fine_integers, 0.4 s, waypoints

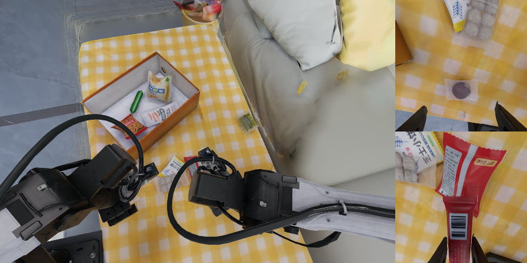R 98 -123 78, 15 7 -99, 34 -94 -1, 28. L 138 117 79, 5 -16 -99, -95 -32 1, 80. Camera 90 -17 612, 32 -15 -93, -19 -98 9
9800,-12289,7767,-30440,-5277,-2513,2787,13803,11717,7852,24652,-17632,2007,7983

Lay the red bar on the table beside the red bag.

13977,-20947,5776,-30604,-6341,-1892,2378,14469,3200,9771,24001,-20434,614,7224
